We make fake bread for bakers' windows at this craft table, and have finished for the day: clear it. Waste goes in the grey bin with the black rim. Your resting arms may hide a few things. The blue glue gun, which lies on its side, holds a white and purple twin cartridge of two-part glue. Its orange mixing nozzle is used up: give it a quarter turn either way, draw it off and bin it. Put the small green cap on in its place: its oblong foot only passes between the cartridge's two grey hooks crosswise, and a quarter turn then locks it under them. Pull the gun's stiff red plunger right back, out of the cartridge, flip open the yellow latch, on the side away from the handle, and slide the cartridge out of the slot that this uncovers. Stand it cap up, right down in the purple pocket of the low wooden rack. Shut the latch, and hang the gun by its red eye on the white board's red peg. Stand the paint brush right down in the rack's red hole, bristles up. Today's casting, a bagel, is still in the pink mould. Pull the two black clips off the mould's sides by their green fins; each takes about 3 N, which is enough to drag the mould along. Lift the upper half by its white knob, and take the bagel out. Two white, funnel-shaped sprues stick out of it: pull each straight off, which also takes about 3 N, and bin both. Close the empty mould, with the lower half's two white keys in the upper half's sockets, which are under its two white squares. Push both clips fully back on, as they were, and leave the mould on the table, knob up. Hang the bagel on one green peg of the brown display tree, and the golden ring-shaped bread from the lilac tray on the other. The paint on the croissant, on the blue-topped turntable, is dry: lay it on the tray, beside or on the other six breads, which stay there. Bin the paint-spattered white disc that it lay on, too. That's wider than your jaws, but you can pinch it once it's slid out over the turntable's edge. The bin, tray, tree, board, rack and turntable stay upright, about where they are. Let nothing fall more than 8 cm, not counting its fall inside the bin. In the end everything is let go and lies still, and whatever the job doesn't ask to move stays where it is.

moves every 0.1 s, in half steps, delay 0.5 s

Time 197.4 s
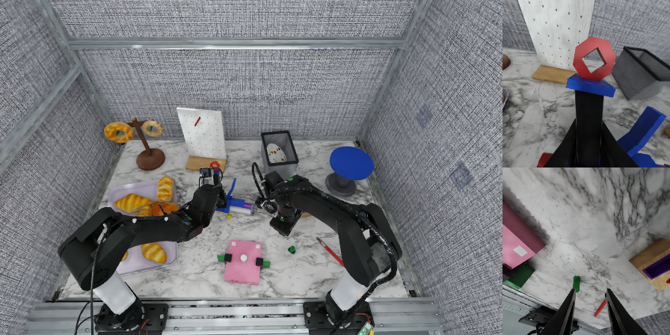C552 R526705342506600500558496582042 L467690379513541590598482494026

R531514435478490487500
R529510441479492488500
R529506449480494490500
R528502454480494490500
R528502454481494491500
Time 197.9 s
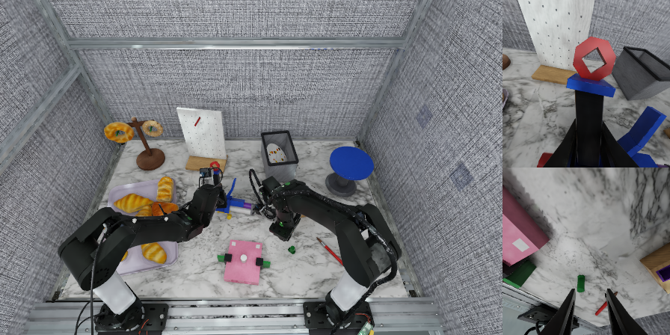C552 R527708338509600497555497584042 L467690379513541590598482494026

R528502454481494491500
R528502454481494491500
R527502455483496490500
R523500463486498491500
R517498475490498493500
R509498486492500496500
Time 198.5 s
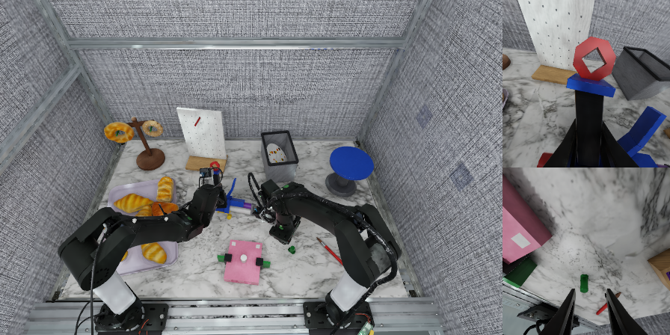C552 R527709336510599496553498585042 L467690379513541590598482494026

R504500492
R502500496
hold
hold
hold
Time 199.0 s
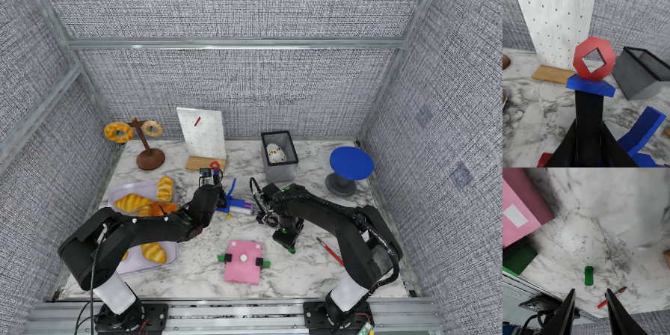C552 R530709331515598490551501586042 L467690379513541590598482494026

R500514503507504510500
R501526504510508517500
R498526504510508517500
R497522512512508516500
R492518516512506516500
R496520511511506514500
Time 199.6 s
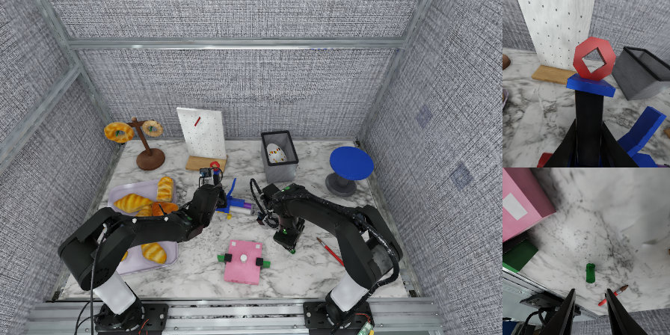C552 R531709330515598489551502586042 L467690379513541590598482494026

R497518510511506514500
R494512512511506512500
R494512515511506512500
R492514516512506513500
R495516514510506513500
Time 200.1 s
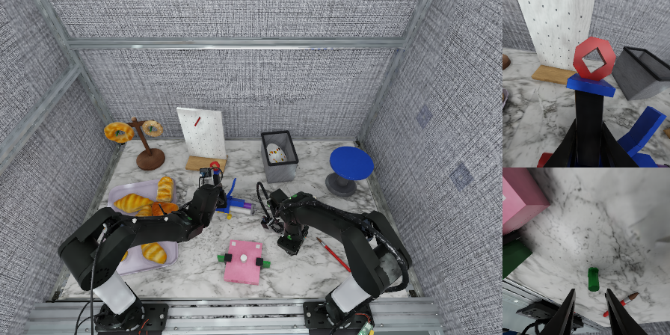C552 R533714328508599491555503583042 L467690379513541590598482494026

R492510513508504511500
R490504517507504510500
R489500516508502507500
R492500513506502505500
R494500512506502505500
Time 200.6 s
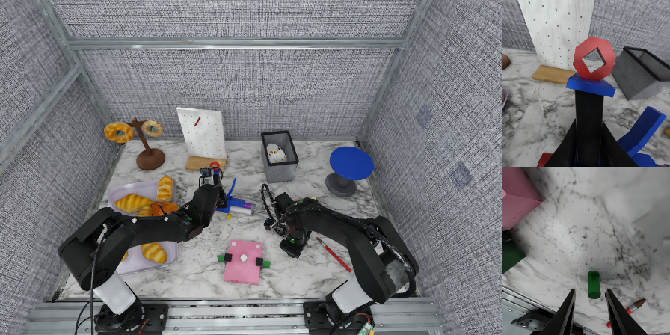C552 R534717327503600494557503582042 L467690379513541590598482494026

R493500510504502505500
R494500509
R496500508
R496500505501500502460
R498500504500500500460
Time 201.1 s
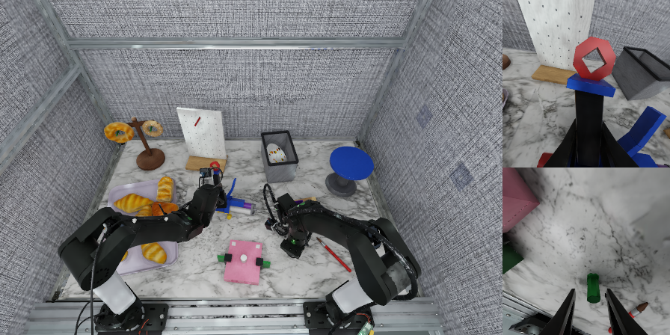C552 R534717328501600496558503582042 L467690379513541590598482494026

R498500501500500500481
R498500501500500500487
R498500501500500500487
R500500500500500500487
hold
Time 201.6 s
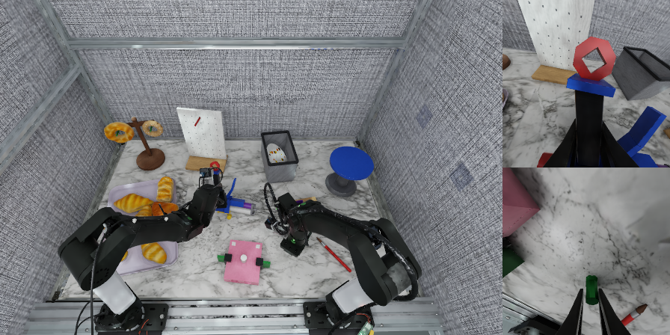C552 R533717329499600497558503581015 L467690379513541590598482494026

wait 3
R496476501501498502490 L508516497487510500490
R492450503502494506490 L514532495474518499490
R479436518515490516490 L520540497462526499490
R470430530525486527490 L520546497455528496490
R468440531531484532490 L520550497449530495490
R467450532532482533490 L521556492445532496490
R462458536535480537490 L522558489442534496490
R462462536535478537490 L522556486440536497490
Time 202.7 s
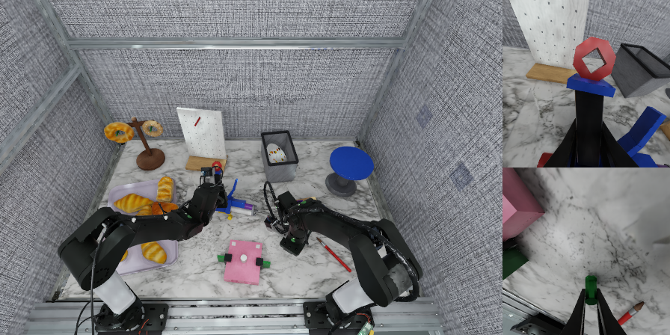C552 R531713330496600500557502582015 L469691380520546587597480489026

R460462537536478538490 L520552487442534496490
R458456541540478540490 L519548489445532496490
R454450542543478541490 L514540499451530494490
R452444543544478542490 L513534508456526495490
R452442546547478543490 L512534503456526495490
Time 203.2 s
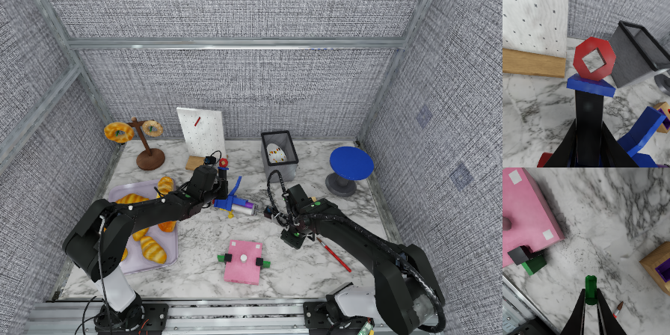C552 R527703335476596516550498587015 L473694385535563569593471480025

R453438545547478543490 L514536495455526496490
R455436543547478543490 L511536474460522497490
R455430543549478543490 L505534459467516499490
R457426542551478542490 L497532450473512500490
R458422541552478543490 L497526455477510499490
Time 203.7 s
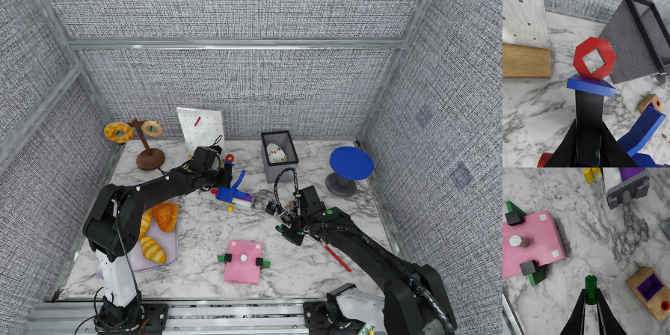C552 R521697341454583531542490590015 L476696395546573550589462475025

R463432537547480540490 L497522462482508499490
R471444534541484535490 L497520465483506500490
R469462528534486529490 L497520470486506501490
R467474527529486526490 L495516476488504501490
R473476520523490521490 L495514484491502502490
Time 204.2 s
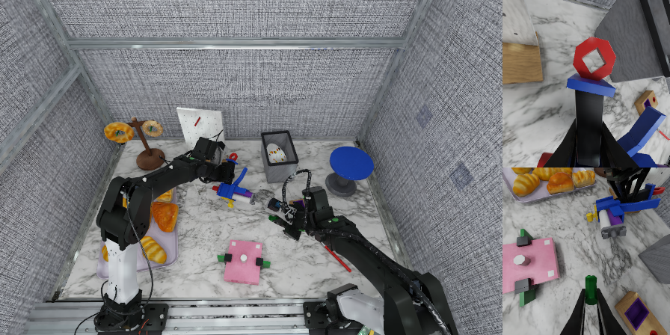C552 R516691347434563541537480591015 L478698396550577540587458473025

R473472520520494517490 L494510489494500502490
R476470518518496514490 L495508494
R475478516513496510490 L498506497
R474486512509496508490 L499504498
R474486512509498508490 L499504498
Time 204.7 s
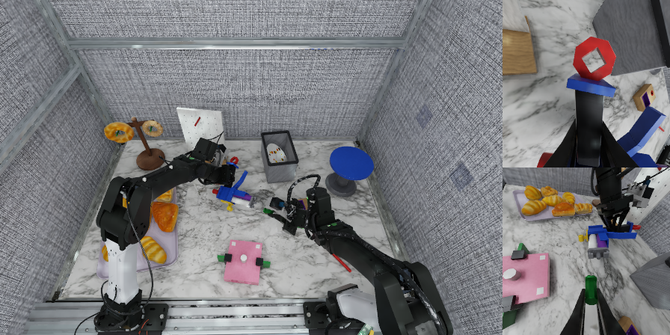C552 R512690351423547543534473590015 L478700392551579534585456472026

R475482516510498507490
R481478514510500507490
R486476515510502507490
R491472514512502506490
R491474514512502506490
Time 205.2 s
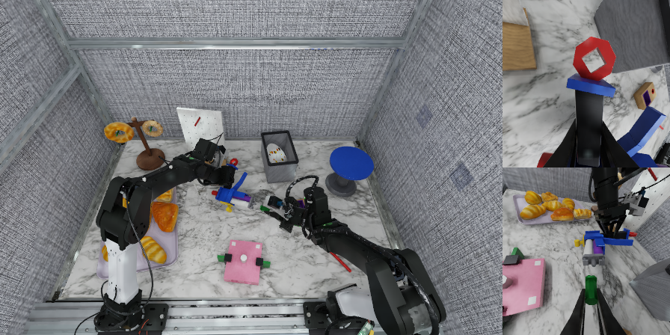C552 R509690353421544543533472590015 L477700392551580532586456473026

R492476513511502504490
R492476513511502504490
R494480512509502506490
R496484511508502504490
R498490507
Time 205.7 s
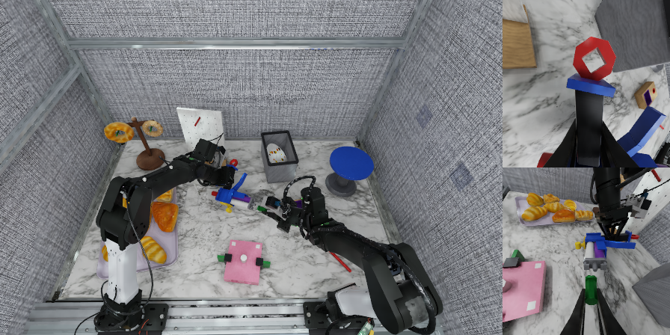C552 R507690353420543542533472590015 L477701391551580532586456473026

R500496503
hold
hold
hold
R494508502
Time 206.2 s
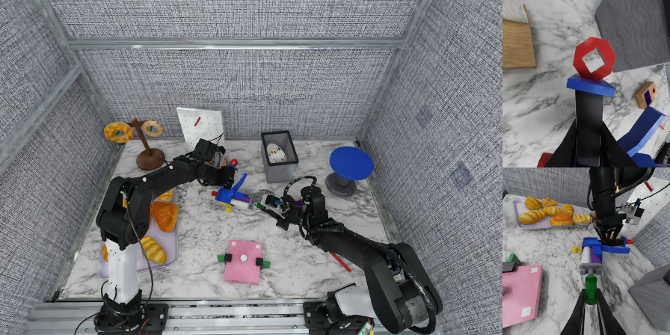C552 R506687355419539545534469589015 L477701391551580532586456473026

R491512504500502500490
R490514503
R495508504
hold
R502504499
R502506496
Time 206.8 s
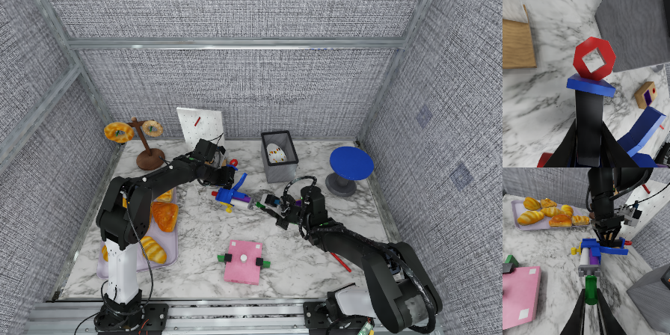C552 R506688355419539545534468589015 L477701391551580532586456473026

R502508496
R502508496
R498510497
R494510499
R492510503
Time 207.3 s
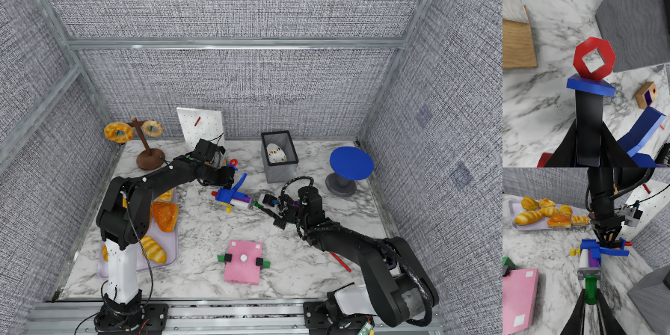C552 R505688356420538546535468588015 L477701391551580532586456473026

R492508503
R492504506
R490502507
R492500506
R494500502
